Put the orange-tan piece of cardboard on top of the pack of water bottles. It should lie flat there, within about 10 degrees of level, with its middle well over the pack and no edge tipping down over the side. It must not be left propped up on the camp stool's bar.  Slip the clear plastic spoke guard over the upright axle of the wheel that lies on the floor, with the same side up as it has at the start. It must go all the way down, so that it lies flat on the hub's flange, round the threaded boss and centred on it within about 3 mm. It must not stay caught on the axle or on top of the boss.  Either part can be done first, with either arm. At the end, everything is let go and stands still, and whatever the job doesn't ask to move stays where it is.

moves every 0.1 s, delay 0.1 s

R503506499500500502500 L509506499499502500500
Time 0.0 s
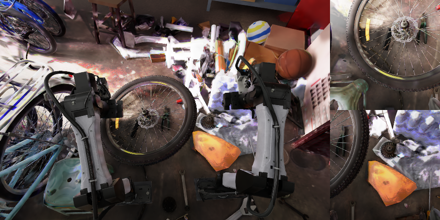C557 R565649353498587549600501503092 L439647347499587550600497507092

R506513498500501504500 L518511497499505500500
R511523495501501508500 L533519495498509500490
R513528492502500511500 L544521492499512500490
R514533489503499514500 L553526489499514499487
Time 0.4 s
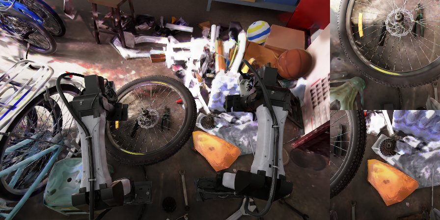C557 R570657352496588547600506498092 L449655346505589545600496497082

R513536490504498516500 L557530488498515499492
R513539491504497517494 L560534487497515499489
R512538492505497517494 L560535488497515499492
R512537493506497517495 L560535488497514499488
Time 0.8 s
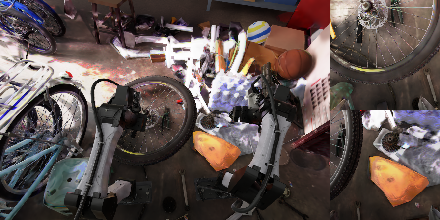C557 R578671348484586548597522493087 L471668342515591538597495474067

R512537494506497517500 L559535488497514499491
R513539495506497518500 L559535488496513498488
R514541495506497518500 L559539489494514499492
R515540495507497517495 L560541489494514499489
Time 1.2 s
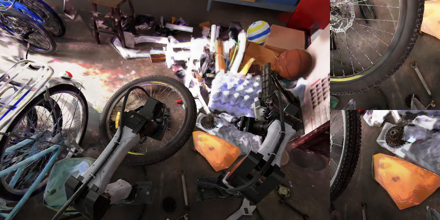C557 R585686344471581550592539491086 L492680337523592531589492456051

R515539496508497517495 L561541488494515499492
R516539496508498516495 L561540486493516499488
R517539496508499516500 L562540486493516499491
R518539496508499515500 L563541485493517499488
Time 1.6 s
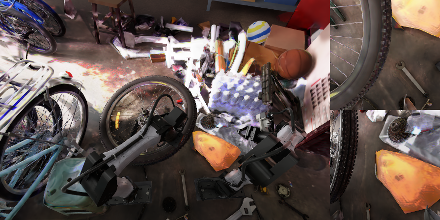C557 R592701341457573552583555490079 L513695334528594521580490440035

R519539496508500515500 L563540484493518499492
R521539496508501514500 L565538485493519498488
R525537498509501512500 L570532489494519496492
R529536500510502510494 L574528491495520494488
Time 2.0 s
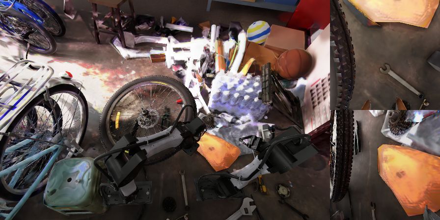C557 R597717337444563554570571489079 L532712328527596508568486428020

R530537500509502510494 L574528490495521494492
R527538499508502512495 L572532488494522494491
R525539499507503512500 L571535488494522494495
R520541500507503508500 L565541488495520494492
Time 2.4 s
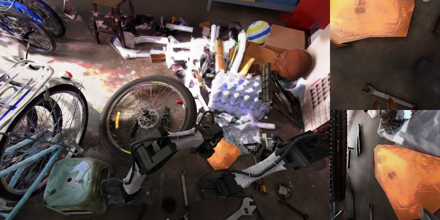C557 R605729335437553557559580491073 L550725325528596497555481418006

R516542502507503506500 L559546488496517494500
R511539504506502504500 L546548488498512495500
R508537506505502502500 L537549490499508495500
R504531506504502500500 L527541491499505496500
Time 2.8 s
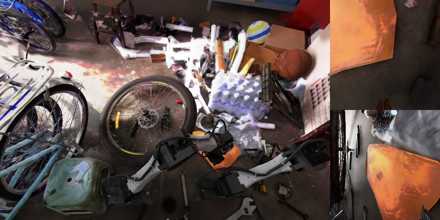C557 R608745334434545560551585493072 L566745320529595489542477412000

R503526507504502499500 L523535494499503497500
R502519507503502500500 L519524495500502497500
R502515507503502500500 L519517496500502496500
R503510506502502500500 L517509497500502496500
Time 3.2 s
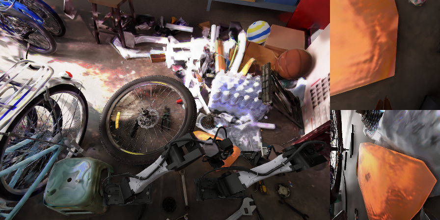C557 R608753334434545561552585493072 L569757319529595488540476411000

R502506506502502500500 L516505498500501496500
R502504506502502501500 L514501498500501497500
R502502506502502501500 L513499498500501497500
R501502506 L513498498500501497500
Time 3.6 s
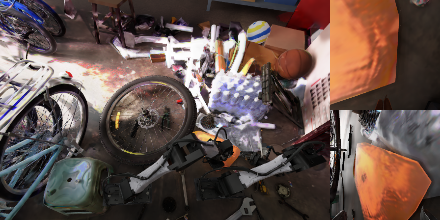C557 R608754334435545561553585494072 L570759319530595488540476411000

R501501505 L512498497499501497500
R501501505 L512498498499501497500
R501501505 L512499498500501497500
R501501504 L509499497
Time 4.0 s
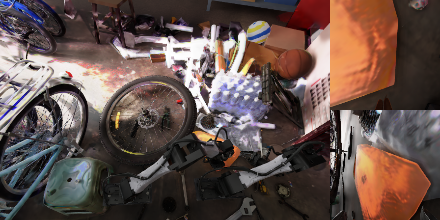C557 R608754335435544562552585494072 L571758319531594488539476411000

R500501502 L505500497
L503500498
hold
hold
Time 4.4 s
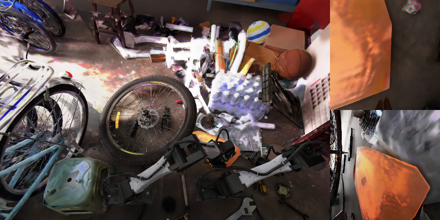C557 R609755336436544563552585494072 L573758318532594487538475411000

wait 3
R500500500 L504514500
R500500501 L507529499
R500500502 L505531497
R500501502 L499528495
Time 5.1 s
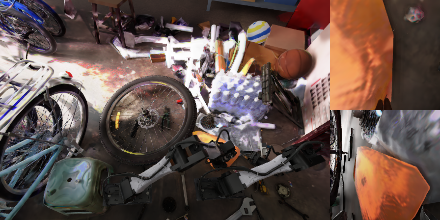C557 R609755336436544563552585494072 L575765318533594488538475411000

R501501503 L501519498
R501501504 L503516501
R502500505 L502517501
R495504509500500500495 L501514501
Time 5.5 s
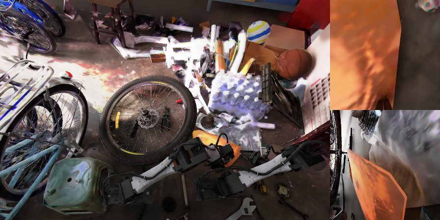C557 R609755337435544562552585494072 L575770317531594487538475411000

R489507514500500500495 L501512501
R481509516500500502494 L501512501
R475508515499501504500 L500512501
R475508514498502505495 L500512501
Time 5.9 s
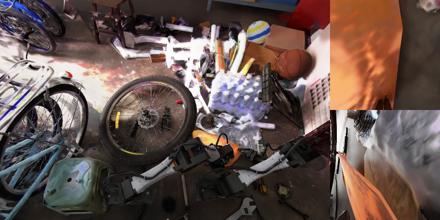C557 R606759342436546562556583497065 L575770317531594487538475411000

R475507514498502506500 L500512501
R482503509498502506460 L500512500
R488500504498502505460 L500512501
R494500499498502504460 L500512501
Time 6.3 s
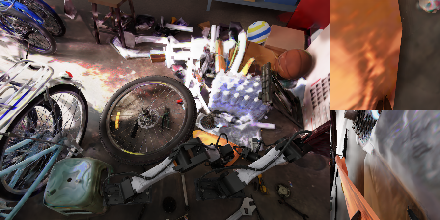C557 R601761347436544563555583497031 L575770317532594487539474412000

R495500496496501504470 L499513500
R495500496496501504470 L499513500
R495500496496501504470 L499513500
R499488493497502510490 L504496502
R503476489498503516490 L509479504
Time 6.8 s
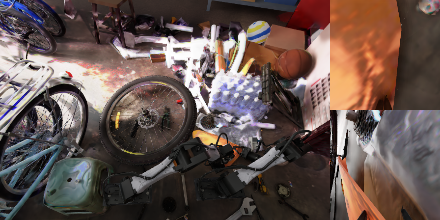C557 R601760347436543563554584498031 L575770317532594486539474412000

R506467488500504520471 L500463505
R510464488502506520475 L492450507503500498500
R515455489501509515479 L483442510504500496500
R518448490500510510487 L476441513504500497500
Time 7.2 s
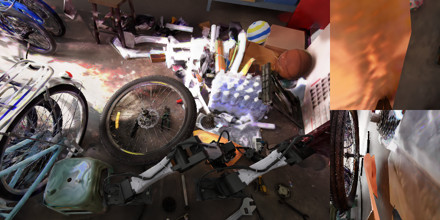C557 R602750343428529563535594497011 L573760316529594483539472412000

R521439490499509506494 L469445514504501498500
R525430491500508502500 L462445517504500499500
R521446495501506499500 L461456516504500501500
R514467498502503497500 L465472513503500503500
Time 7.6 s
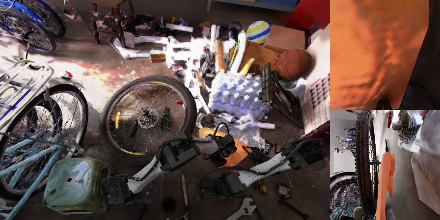C557 R605734340431522569522597491004 L568741318535592485537471412000

R508485499502502497498 L471485507502501504500
R505490500503501496498 L479483504502501502500
R506490500504501495498 L485477506503501499500
R506490500504501495498 L487475508504501498500
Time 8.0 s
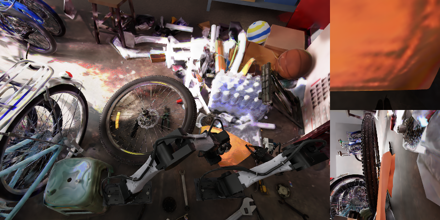C557 R607730339432521570519598489004 L561739320531594484539473412000

R507491500504501495498 L486477507503501499500
R506492500504500495498 L485479505
R504495500503500496498 L485480505
R502498501 L487481505
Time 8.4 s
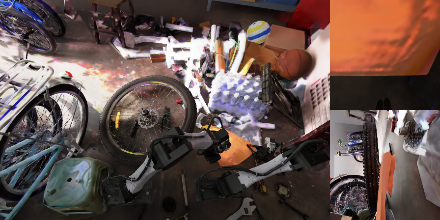C557 R608728339433522571522597491004 L560736321531594485538473412000

L489483504
L490485503
L490487503
L490487503
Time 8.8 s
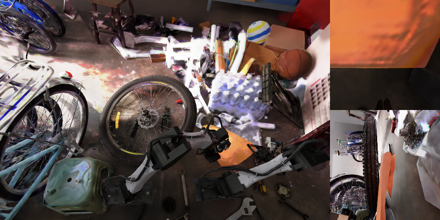C557 R608728339433522571524597492003 L559734321531594485538473412000

L490486503
L494487504
L497492504
L497499501
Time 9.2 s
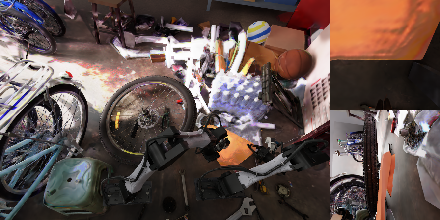C557 R608728339433522571524597492003 L558730322533593486537474411000

L497503500
L498502500
hold
hold
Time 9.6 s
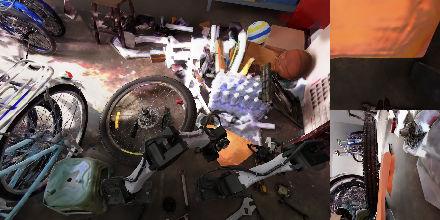C557 R608728339433522571524597492003 L557731322532594487537475411000

R501492501499501500498 L493495502501497500514
R501483502499503500498 L486490503502495500506
R500467503498505500498 L474480507503492500505
R499456503498507501498 L469470511505489498500
R499447505497510501498 L461464514506485498510
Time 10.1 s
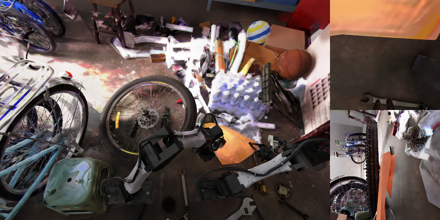C557 R609721340436524573527596492003 L550728323531594489541476412006

R499441506497511502498 L455462514507483498508
R500439509496513504498 L452462514507483499511
R500440512496514505498 L450463514507482500508
R500446521495515507498 L450465514506482500511
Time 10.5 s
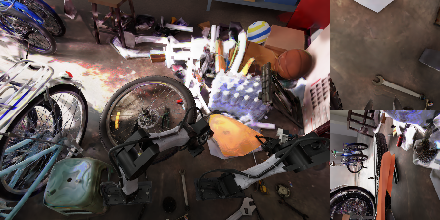C557 R610700342445529579532594488003 L534713328535594502554482418020

R499451529496517509498 L450466514506482501507
R495466528496516514498 L450466514506483501510
R491478521496516522498 L450466514507483500508
R491490516495515526498 L450466514507483500511
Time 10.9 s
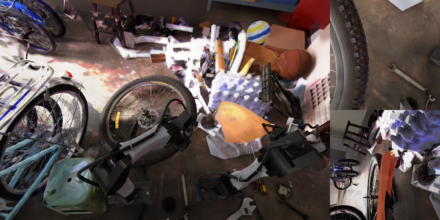C557 R613685350463532587544589486003 L517700332534593514568487428034

R491495515495513527498 L449466513506483500508
R490496516496512526498 L450467514506484500511
R490499517496512525498 L451465515507484500508
R490503517495512525498 L453461517508485500511
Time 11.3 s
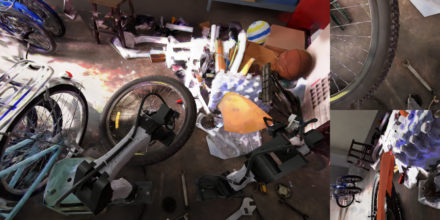C557 R614680356474525593540591487003 L497689336530592526581490442049

R493507517494513524498 L454456519509486499507
R497510525495517522498 L454453521510487499510
R501512534496521520498 L454454520510487500508
R504515541497525520498 L454454519510488500511
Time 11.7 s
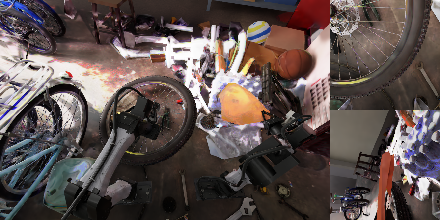C557 R612676365484517597531594489003 L477675342522590538592494461065

R509519543497528520498 L454454519510488500508
R515527543497530519498 L453454518510489499511
R519532542497532517498 L455454518509490499507
R521537542499530513498 L459458517508491499509
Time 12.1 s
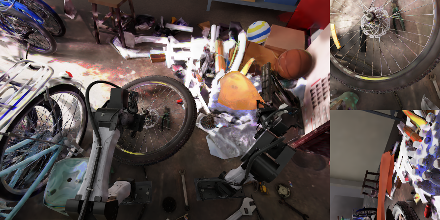C557 R611675378499511599521597489003 L460663345513586549597498477078

R522540543500528510498 L463463518507492499506
R522549541500523508498 L470472517505494498507
R522548539501519505498 L475476516505496498500
R519546529501514504498 L483481514504498498500
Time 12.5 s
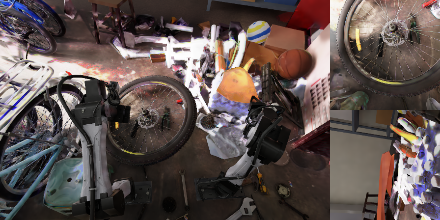C557 R614686392517509598513599489003 L446651349506583556600499490088

R515546521500511503498 L488484513503499498500
R510541513499508503498 L494489512502500498500
R507538508498506502498 L496492511
R505535505498504502514 L499495510
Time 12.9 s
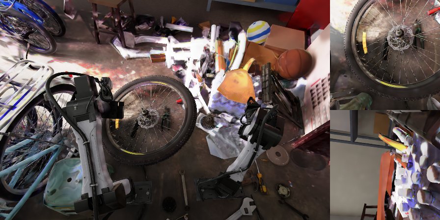C557 R617698397525508597511599489003 L441647350504581558600499494089

R504534504498504502500 L500495510
R503534504498503502500 L501496509
R503535503497503502494 L501496509
R502535503496503502505 L501497509
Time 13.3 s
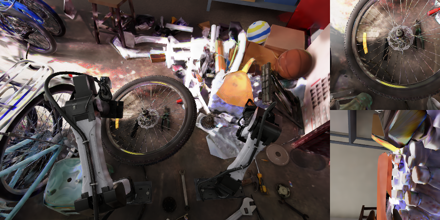C557 R618705398525507596510599490013 L441647350504581558600499494089

R502533503496503503507 L501497509
R502531502496503503520 L501498507
R501529502497503503515 L501498505
R501527502497503503517 L500498503
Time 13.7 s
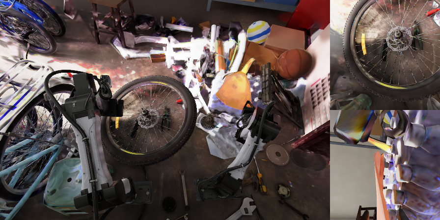C557 R618710398526510596509599488030 L441647352506581558600498493089

R501526502497503504511
R501523502497503504510
R501521501497503503506
R500520501497503503505
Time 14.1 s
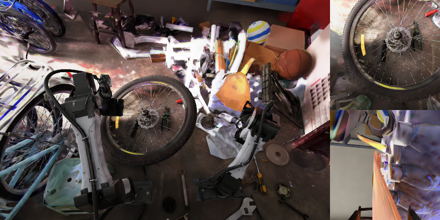C557 R618713398526511596507599487048 L441646353507581558600497493089

R500519501497503502500
R500519501497503502500
R501518501497502502500
R501518501497502502500
R501518501497502502500
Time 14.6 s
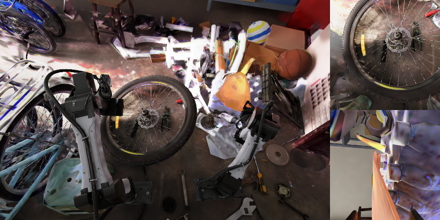C557 R618714398526512596506599486050 L441646353507581558600497493089

R500515500498502502500
R500508500
R501503501
R501499501
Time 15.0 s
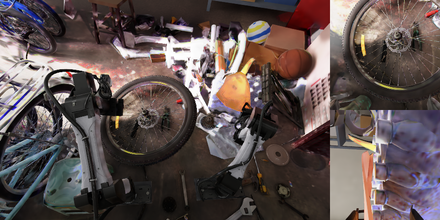C557 R618718398527514595504599484050 L441646353507581558600497493089

hold
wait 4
R498500493498500500500
R496500487
R493500476496500500505
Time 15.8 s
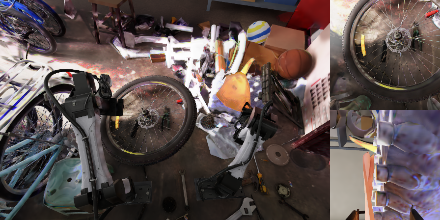C557 R618719397527515595503599484050 L441646353507581558600497493089

R492495468495500499505
R493488461495500498507
R495481458496499497505
R505486457492499494505
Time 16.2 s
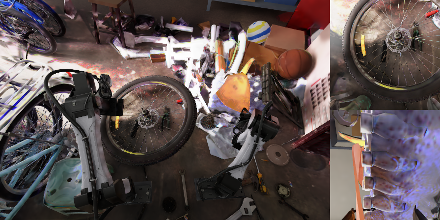C557 R614721388527523593500597476058 L441646353507581558600497493089

R511492459489498492500
R522498463486496488500
R528501466484495486500
R531502468483494484500
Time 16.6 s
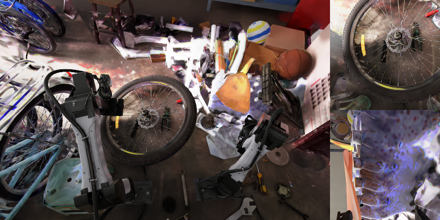C557 R620724373530539587502591458061 L441646353507581558600497493089

R532498472484493482500
R535495475485492480505
R538493476485491479505
R539494475484492479505
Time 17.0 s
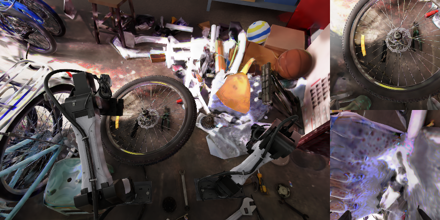C557 R629731362530556577510578438065 L441646353507581558600497493089

R540494475483492479500
R541495474483492479500
R543495473482493478500
R545497471481494479500
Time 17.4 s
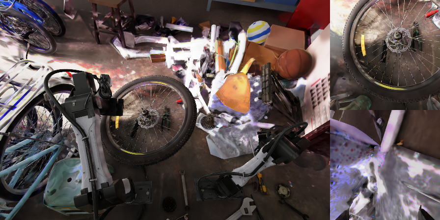C557 R638734355532566568522564427067 L441646353507581558600497493089

R545500469480495480500
R545503467479495481505
R543509465478496483505
R539515465477496484500
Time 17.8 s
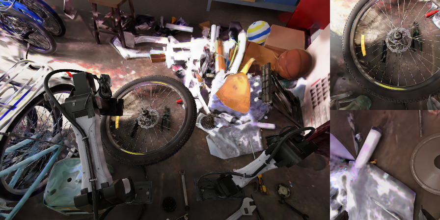C557 R652736345543573553535541416071 L441646353507581558600497493089

R537516465476496485500
R536519467477497487500
R537520468478497488500
R534526472482498491500
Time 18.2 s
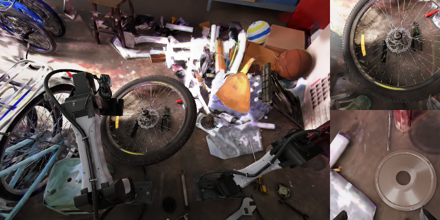C557 R663742337551577538542517411071 L441646353507581558600497493089

R530529477486498493500
R524531484491499496500
R520529490495499497500
R515522493497500498500
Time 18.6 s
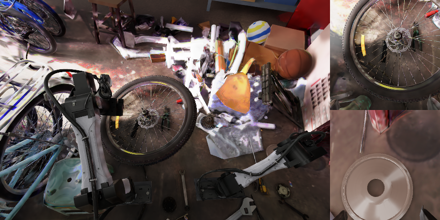C557 R671753333554578531544505410071 L441646353507581559600497493089

R512517494
R510510494
R509506494
R507502493
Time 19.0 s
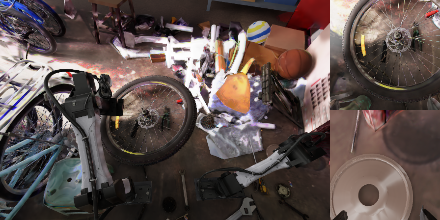C557 R673758333554579530544504410071 L441646353507581559600497493089

R506501493
R505500493
R505500493
R504500493
R504500493
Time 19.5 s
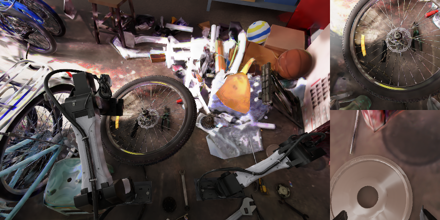C557 R673758333554578530544504410071 L441646353506581558600497493089

R503501494
R502501497
hold
hold
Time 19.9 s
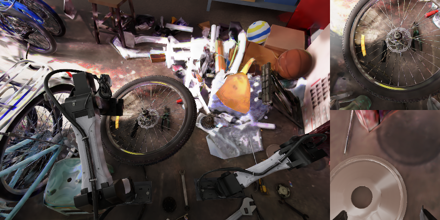C557 R674759331555578529543503410071 L441646353506581558600497493089

hold
R506513502
R512527504
R509526502
R501523499
